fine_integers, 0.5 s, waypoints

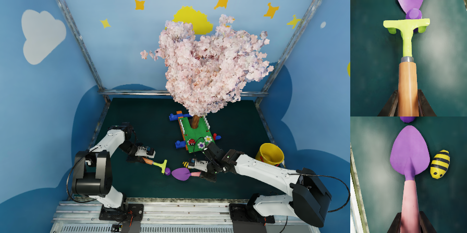R 162 -78 66, 5 39 -92, 98 -20 -3, 22. L 230 219 75, -12 -50 -86, -98 20 2, 22. Camera -126 62 870, 64 0 -77, 1 -100 1
16187,-7825,6584,-22015,-17861,-4229,2202,23032,21933,7492,17038,-20657,4503,2206

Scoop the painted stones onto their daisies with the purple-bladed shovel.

16120,-7931,6353,-22116,-17937,-4155,0,22721,19489,7648,17197,-20578,4691,0
